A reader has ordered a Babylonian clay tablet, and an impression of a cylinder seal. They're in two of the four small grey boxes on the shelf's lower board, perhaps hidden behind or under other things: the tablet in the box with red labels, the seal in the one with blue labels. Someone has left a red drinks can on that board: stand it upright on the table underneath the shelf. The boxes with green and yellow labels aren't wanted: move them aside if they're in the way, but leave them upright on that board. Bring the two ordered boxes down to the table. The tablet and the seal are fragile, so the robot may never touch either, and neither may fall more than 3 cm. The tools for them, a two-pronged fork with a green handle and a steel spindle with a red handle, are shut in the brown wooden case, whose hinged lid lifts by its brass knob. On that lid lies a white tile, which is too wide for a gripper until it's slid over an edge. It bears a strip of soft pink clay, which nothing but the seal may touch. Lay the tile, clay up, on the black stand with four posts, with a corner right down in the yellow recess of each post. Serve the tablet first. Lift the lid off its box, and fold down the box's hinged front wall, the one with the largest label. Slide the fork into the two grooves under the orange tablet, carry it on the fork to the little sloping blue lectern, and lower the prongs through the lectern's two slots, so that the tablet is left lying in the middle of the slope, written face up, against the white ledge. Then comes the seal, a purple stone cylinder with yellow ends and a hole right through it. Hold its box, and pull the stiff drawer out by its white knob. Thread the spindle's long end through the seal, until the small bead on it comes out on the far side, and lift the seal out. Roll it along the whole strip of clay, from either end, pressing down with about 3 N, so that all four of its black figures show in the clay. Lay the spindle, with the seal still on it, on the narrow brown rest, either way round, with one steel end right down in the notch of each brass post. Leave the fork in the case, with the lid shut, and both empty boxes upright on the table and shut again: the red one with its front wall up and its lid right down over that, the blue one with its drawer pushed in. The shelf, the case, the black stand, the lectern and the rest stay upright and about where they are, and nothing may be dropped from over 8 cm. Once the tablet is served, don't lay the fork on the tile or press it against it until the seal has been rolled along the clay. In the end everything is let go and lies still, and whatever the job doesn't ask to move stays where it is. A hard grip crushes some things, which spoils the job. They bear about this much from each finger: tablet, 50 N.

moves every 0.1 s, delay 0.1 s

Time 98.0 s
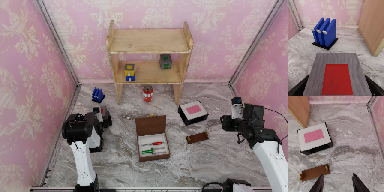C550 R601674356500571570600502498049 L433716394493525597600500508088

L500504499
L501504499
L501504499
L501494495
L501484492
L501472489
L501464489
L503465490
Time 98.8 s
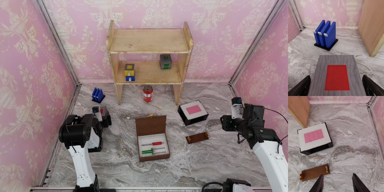C550 R601674356500571570600502498049 L433709392493525597600500508088

L506471489
L515470494498501500500
L522467499498501500500
L534460505499502499500
L538452510501501499500
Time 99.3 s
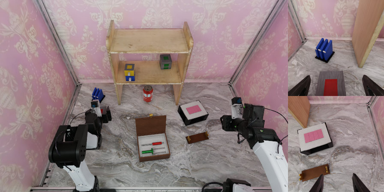C550 R601674356500571570600502498049 L440693391496522598600501504088

L538449510502500498500
L537452508500499498500
L535457505498499498500
L535457505498499498500
L534456504499499499500
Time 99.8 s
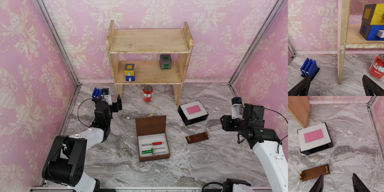C550 R601674356500571570600502498049 L458670396502516599600500498088

L535455504
L534454504499498499500
L535453503500499499500
L526467505
L517483507497498499500
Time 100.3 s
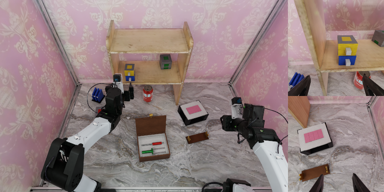C550 R601674356500571570600502498049 L473653399505513599600500494088

L510498509495498500500
L509507510494498500500
L508507509496499500500
L507503508
L505499508
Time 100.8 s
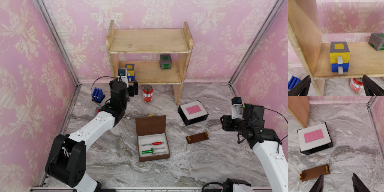C550 R601674356500571570600502498049 L477650402505516599600501495088

L505497509
L504497510
L503498508
L503499505
L502498503
